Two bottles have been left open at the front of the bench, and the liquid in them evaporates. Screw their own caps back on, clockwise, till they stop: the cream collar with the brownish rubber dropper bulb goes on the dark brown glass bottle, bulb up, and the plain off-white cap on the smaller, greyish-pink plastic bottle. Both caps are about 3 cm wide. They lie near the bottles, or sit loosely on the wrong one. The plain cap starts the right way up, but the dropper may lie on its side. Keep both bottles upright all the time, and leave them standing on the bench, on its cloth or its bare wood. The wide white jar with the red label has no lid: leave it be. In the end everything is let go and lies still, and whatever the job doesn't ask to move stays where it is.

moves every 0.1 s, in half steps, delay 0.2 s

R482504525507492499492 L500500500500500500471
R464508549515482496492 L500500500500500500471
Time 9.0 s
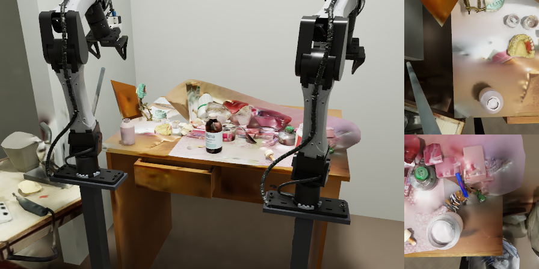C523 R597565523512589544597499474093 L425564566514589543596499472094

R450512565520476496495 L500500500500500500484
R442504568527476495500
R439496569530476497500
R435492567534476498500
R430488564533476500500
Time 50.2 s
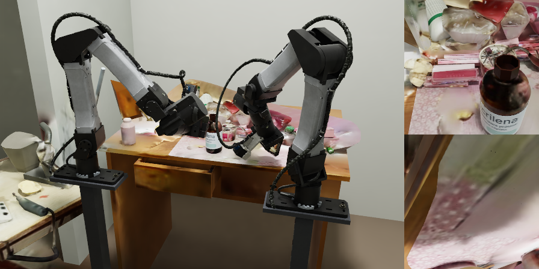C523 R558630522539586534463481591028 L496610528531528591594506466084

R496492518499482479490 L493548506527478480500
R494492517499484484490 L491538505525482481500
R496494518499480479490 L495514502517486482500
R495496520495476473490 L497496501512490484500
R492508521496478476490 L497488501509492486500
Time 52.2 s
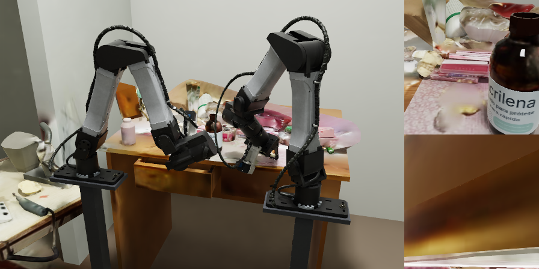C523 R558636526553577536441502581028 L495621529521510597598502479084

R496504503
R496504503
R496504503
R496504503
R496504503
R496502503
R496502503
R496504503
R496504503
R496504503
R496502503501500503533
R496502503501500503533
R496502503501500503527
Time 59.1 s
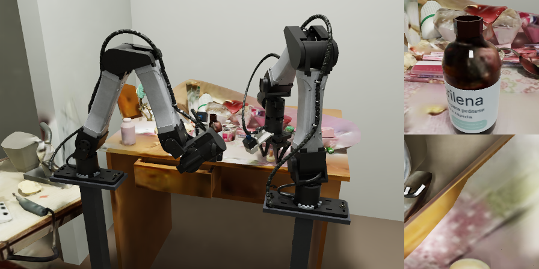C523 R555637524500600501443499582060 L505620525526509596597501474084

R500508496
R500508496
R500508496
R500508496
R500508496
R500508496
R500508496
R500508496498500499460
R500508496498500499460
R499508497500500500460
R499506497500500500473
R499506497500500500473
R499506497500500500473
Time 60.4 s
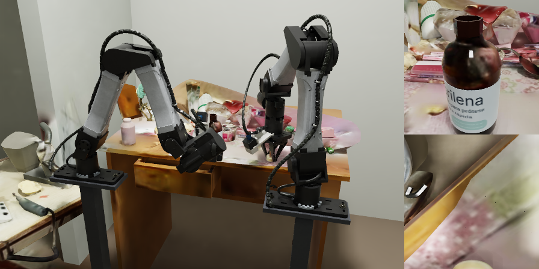C523 R556637524501600501443500582028 L505620525526509596597501474084

R499506497
R499506497
R502482486494502499490 L507502528503500499500
R503460475489502499490 L515506558507500499500
R503458475489502499490 L515502553
R486438496495504502490 L526486558506502492500
R474420519500506504490 L534472558507504486500
R467416529504506506490 L531474557507504486500
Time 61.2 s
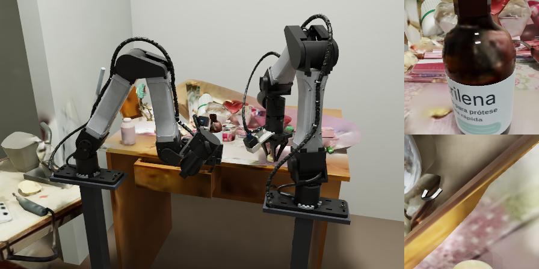C523 R556635521501600496443504582028 L505625531525508597597507475084

R456416528503506508490 L528478549506504487500
R449422518498506508490 L527474537506506487500
R445424518498506510490 L526476530505506489500
R441426517496508509490 L518482522504506491500
R441432512493508510490 L514486513503504493500
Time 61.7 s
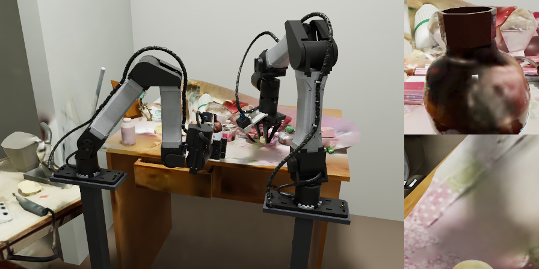C523 R548620531496600501444496583028 L509624541525504597597504475084

R440432509491508509490 L510486507502504492500
R438432509492508507490 L509488504501502494500
R435432507495506506490 L509488504501502494500
R434432504495506506490 L508488506501502494500
R432438503495506502490 L506490505501502494500
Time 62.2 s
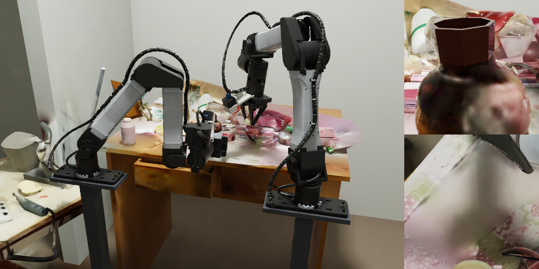C523 R537609536491600502446493584028 L509623542526503597597504474084

R429444506495506497490 L503492504
R430454503494506495490 L502496501
R453468496494506495490
R466482493494506490490
R472490493495504487490
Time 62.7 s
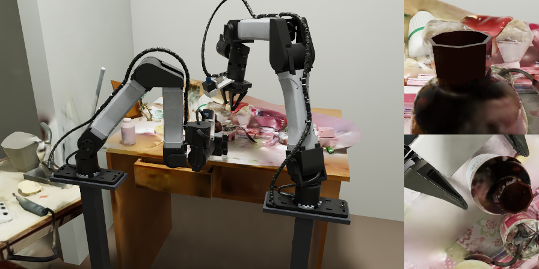C523 R521599541488599503445491583028 L510622543527502596596502473084

R467492500500502487490
R468494498500502487490
R478492496501504487490
R485490499501504489490
R489490499502504490490
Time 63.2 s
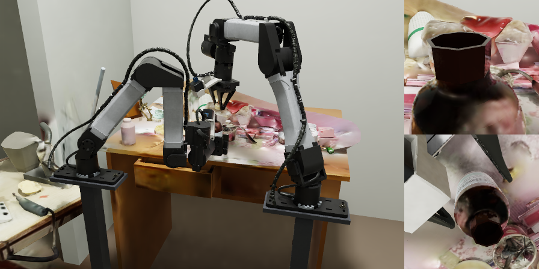C523 R513600541493600501444496583028 L510622543527502596596501473084

R489490499502504492490
R487490499502502492490
R486490498502502492490
R490490498501502494490
R495492496501502494490
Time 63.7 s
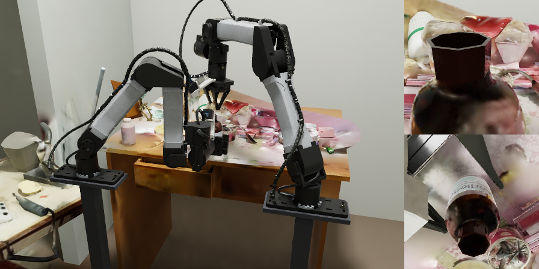C523 R510600542497600501444497583028 L510622543527502596596501473084

R502490496
R502488496
R500488496
R500490496
R500492496
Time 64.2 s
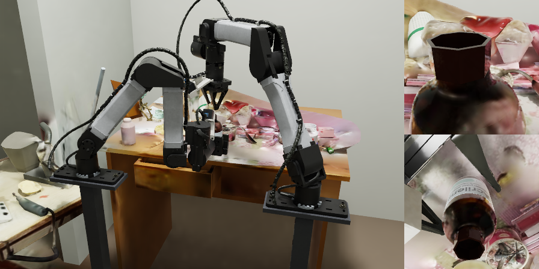C523 R509600542499600501444498583028 L510622543527502596596501473084

R502496496
hold
hold
hold
hold
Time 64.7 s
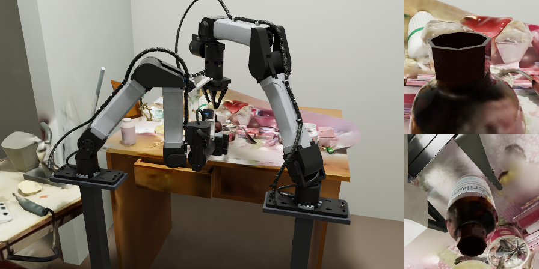C523 R509599542500600501445499583028 L510622543527502596596501473084

hold
R494512499498500499505 L501500503500498500460
R491524496 L502500505500500500460
R491536496 L502500505500500500460
R495544497 L500500504500500500460
R496530503 L497500505500498500460
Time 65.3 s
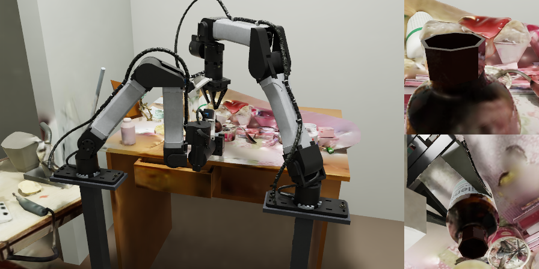C523 R509600541501600501445500584028 L511622543527502596596501473055

R495520511 L497500505500498500460
R497518505 L498500504
R498520504 L498500504
R496520503497500505500
R496518503497500505500
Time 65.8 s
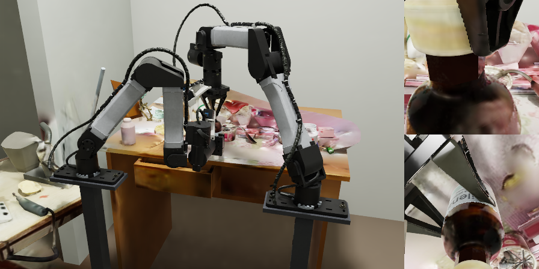C523 R509606542503600501445501584028 L510622543527502596596501473055

R496520503497500505500
R497520501496482505500
R497520501496464505500
R496520500496448505500
R496520498496438505500
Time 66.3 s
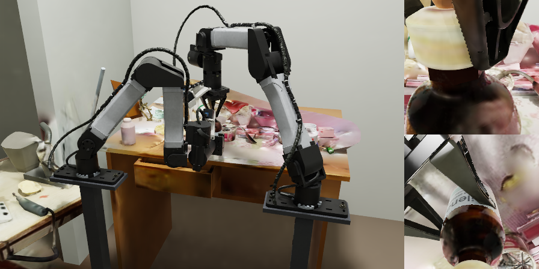C523 R509606542503600502443500582028 L510622543527502596596501473055

R496520498496478505500
R496520498496522505500
R496520498496560505500
R496520498496580505500
R497520501497592505500
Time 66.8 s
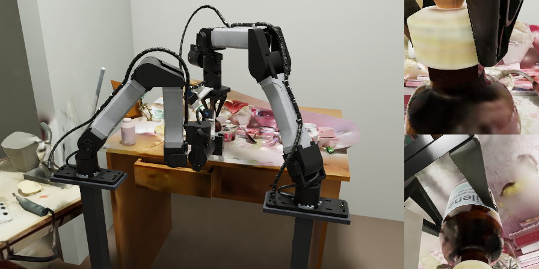C523 R509606543502600502433500574028 L510622543527502596596501473055

R496520500497598505500
R496520500497600505500
R496520500498602504500
R496518503498602504500
R496518503498602504500
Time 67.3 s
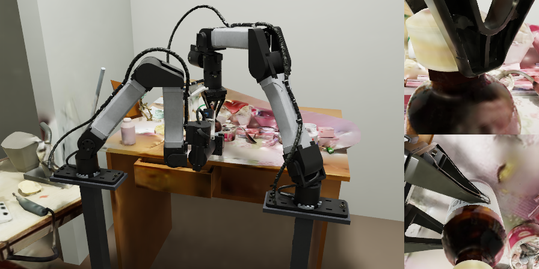C523 R509607542502600501480500598028 L510622543526502596596501473055

R496518503498602504500
R498518504498602504500
R498518504498602504500
R498518504498602504500
R497518505499574502500
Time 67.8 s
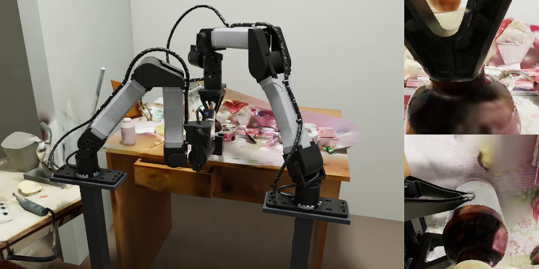C523 R509607542502600500538499592028 L510622543526502596596501474055

R497518505499548502500
R497516505499524502500
R497516505499514502500
R499516506499508502500
R497514505
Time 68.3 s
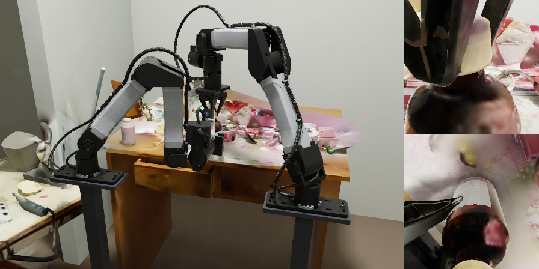C523 R509607542502600500568499573028 L510622544526502596596501474055

R497514505
R498514504
R497514501
R497514501
R497514501
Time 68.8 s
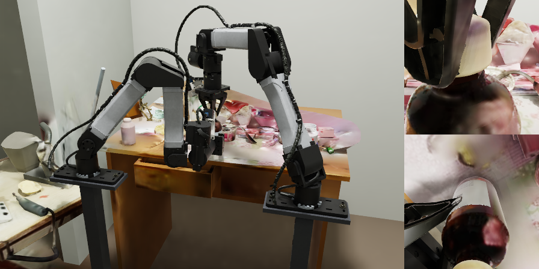C523 R509607542502600500571499571028 L510622544526502596596501474055

R497514501
R497514501
R497514501
R497514501
R497514501
R497514501499482502500
R500514500499468502500
R500514500497466501500
R500516500497470501500
R500516500496496498500
R500516500496520498500
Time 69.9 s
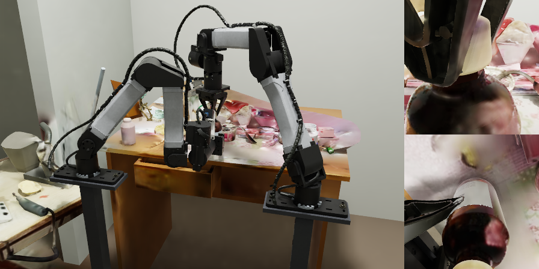C523 R509607542501600501565499576028 L510622544526502596596501474055

R500516500496548498500
R500516500496572498500
R500514500498586499500
R500514500498594499500
R502512501498570499500
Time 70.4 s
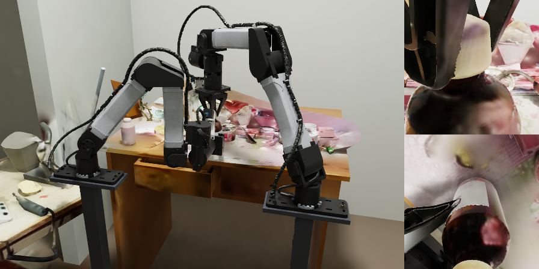C523 R509607542501600500579499561028 L510622544526502596596501474055

R501510503498542499500
R501508503499520497500
R502506501499510497500
R502506501499506497500
R501506503
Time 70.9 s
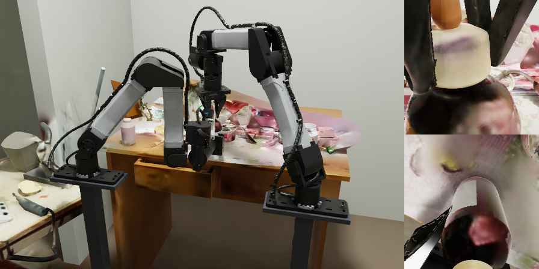C523 R509608542500600500595500533028 L510622544526502596596501474055

R503506504
R503506504
R501506503
R501506503
R501506503
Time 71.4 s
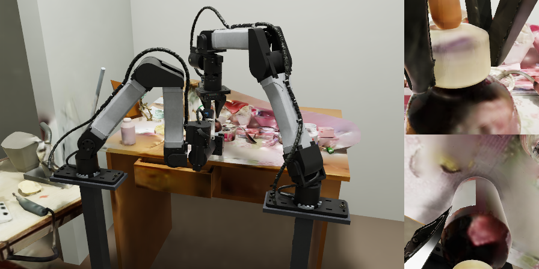C523 R509608542501600500595500531028 L510622544526502596596501474055

R499506502
R500506500
R500506500498486499500
R502504501498472499500
R502504501498470499500
R500504500498470499500
R500504500500494500500
R500504500500518500500
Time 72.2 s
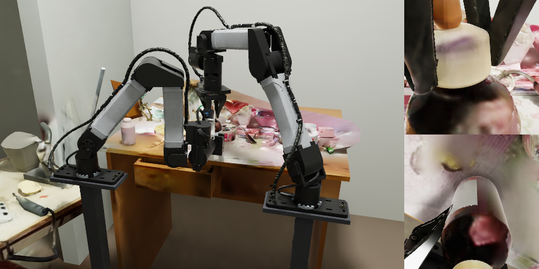C523 R509608541501600499593499537028 L510622544526502596596501474055

R500506500500548500500
R500504500500570500500
R502504501498586499500
R502504501498594499500
R502504501498598499500
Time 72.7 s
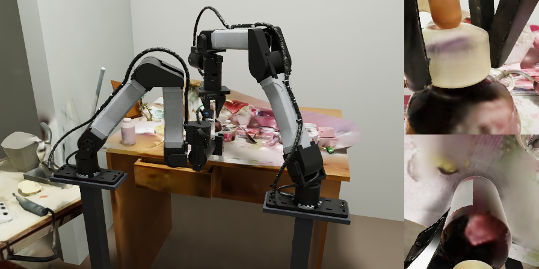C523 R508608541501600499598500517028 L510622544526502596596501474055

R502504501500600500500
R502504501501602498500
R502504501501602498500
R504504500499602497500
R500500500500500500500
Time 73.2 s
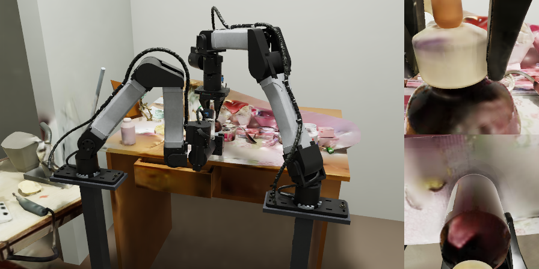C523 R508608542500600499589499455028 L510622544526502596596501474055

R500500500500500500500
R498500499500484500500
R500500500500488500500
R500500500500490500500
R501502503500498500500
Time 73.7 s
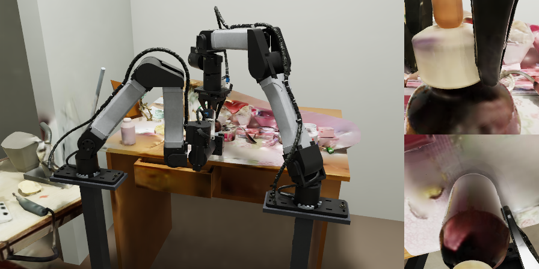C523 R508608542500600499584499446028 L510622544526502596596501474055

R501504503500506500500
R501504503500526500500
R501504503500544500500
R501504503500560500500
R501504503500568500500
R502504501498574499500
R502504501498576499500
R502504501498582499500
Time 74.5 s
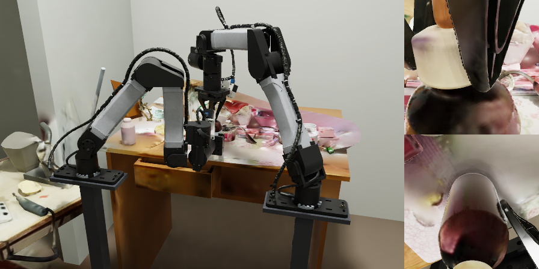C523 R508608542500600499569499428028 L510622543527502596596501473055

R499504502500590500500
R499504502500572500500
R499504502500552500500
R501504503500534500500
R502504501500524500500
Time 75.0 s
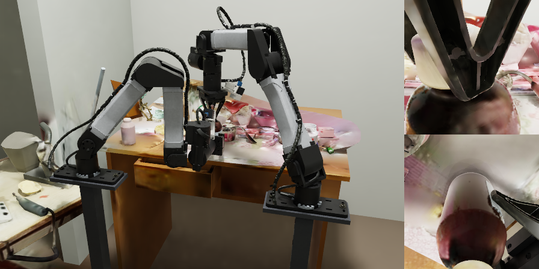C523 R508608542499600499540499408028 L511622543527502596596501473055

R502504501501518498500
R504504502501514498500
R504504502501510498500
R504502502
R504502502
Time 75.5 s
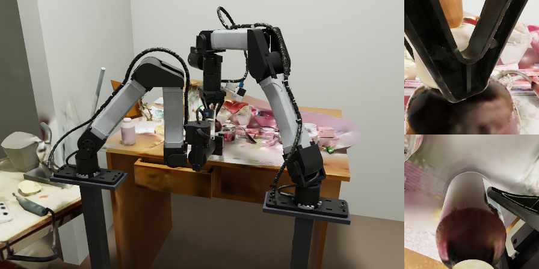C523 R507608542499600499530499405028 L511622543527502596596501473055

R503504499
R504502502
R504502502
R504502500
R503502499501500498520 L500500500499500502531
R502502501501500498520 L500502500499500502531
R504504500499496497513 L500500500499500502527
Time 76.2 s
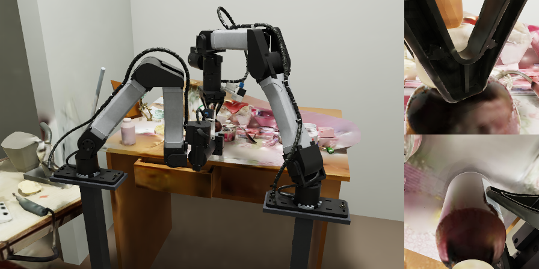C523 R507608542499600499527499404031 L511622543527502596596501473057

R507504494497490496500 L503496499
R509502491495488496500 L503494499
R509502491495488496500 L504492500
R509502491495490496500 L503492499
R510478487494492495500 L492492479500500496500
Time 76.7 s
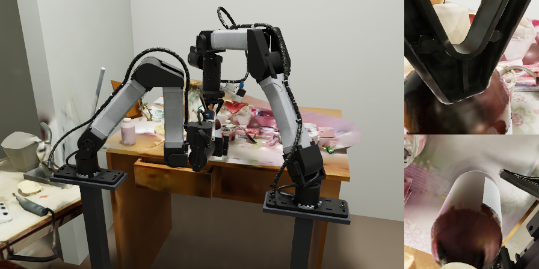C523 R507608543498600501524501403047 L510623544526503597597503474085

R513454482494494495500 L481490460500494496500
R510426489502498501500 L476494438500496500500
R505398498515498509500 L479498424499498502500
R500384504524500516500 L480502435498498504500
R527392490522500515500 L485504457498496504500
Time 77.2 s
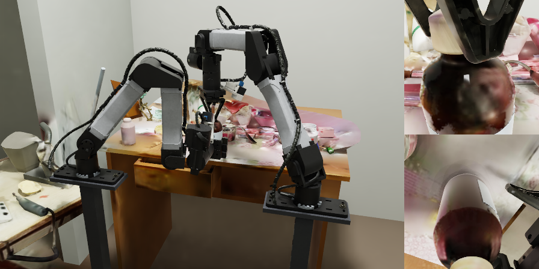C523 R508607541502600496528496404047 L509623537527503596596503473085

R549398476519502511500 L490506475497496505500
R561404469517502510500 L492506485497496505500
R547414476517502510500 L494504490
R525432485515500509500 L497500488496496503500
R508446493514498509500 L498500486495496502500
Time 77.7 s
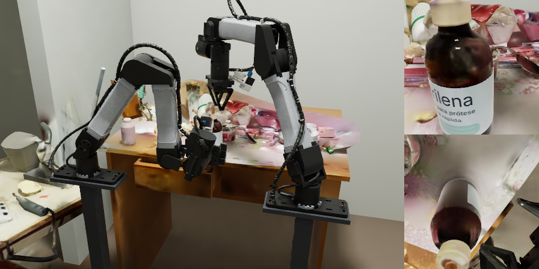C523 R515598539499600499527499404047 L508624528528506596596504472085

R502452496514498509500 L496492485496496500500
R501452498514500509500 L491488487496496500500
R501452498514500509500 L481488489498496504500
R501452498514500509500 L480484491498496504500
R501454498514500509500 L482484491
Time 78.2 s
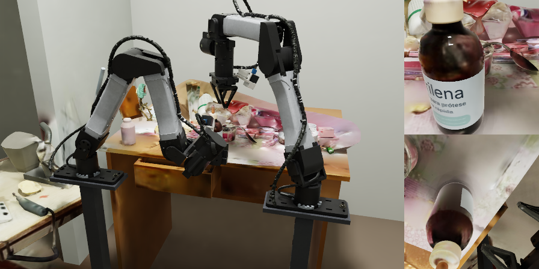C523 R516596537499600499528499404047 L509623526528510595596501472085

R500460500512500508500 L483482494
R499476502507500503500 L482482496
R498492504 L482478496501496503500
R498502504 L485474495
R498506504 L486476496
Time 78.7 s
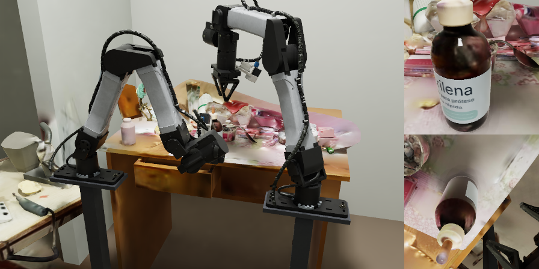C523 R517589537495600505528506404047 L506622524527512595596502472085

R498506504 L487484499
R498506504 L489490499
R499508502 L494490499
R499508502 L496488500
R499510502 L498488499
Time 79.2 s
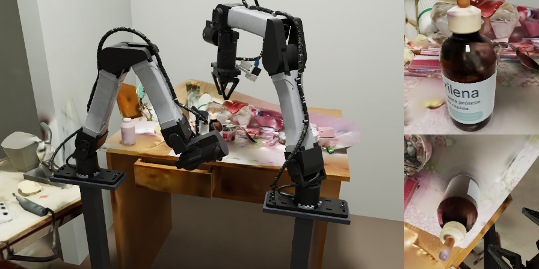C523 R517589537495600506528507404047 L505620524527514595596501473085

R499508502 L498486499
R499506502 L498488499
L500490500
L499494502
hold
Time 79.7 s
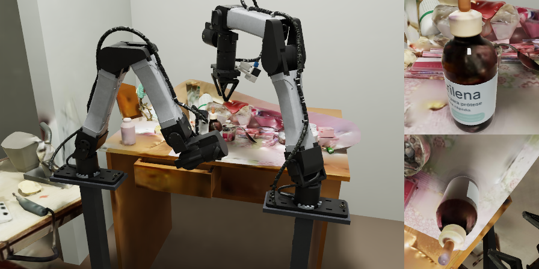C523 R517590537496600505528506404047 L505619524526513596596502473085

hold
hold
hold
hold
hold
hold
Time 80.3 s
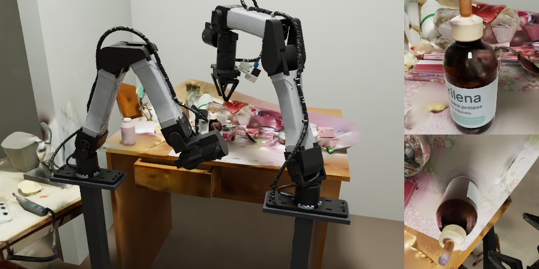C523 R517590537496600505528506404047 L505618524526512596596502474085

hold
hold
hold
hold
hold
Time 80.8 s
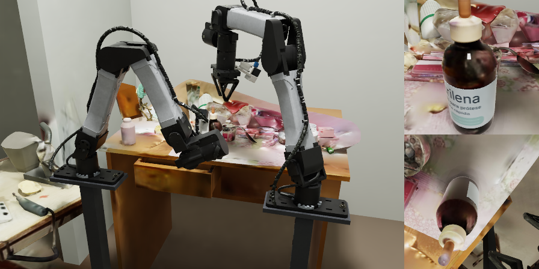C523 R517590537496600505528506404047 L505618524526512596596501474085

hold
hold
hold
hold
hold
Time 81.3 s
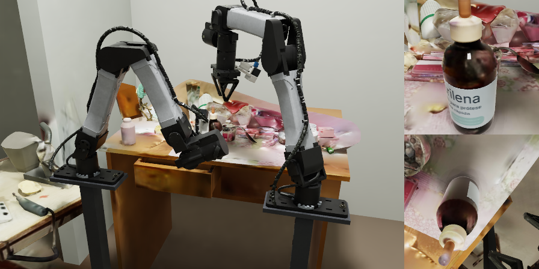C523 R517590537496600505528506404047 L505618524526512596596501474085

done
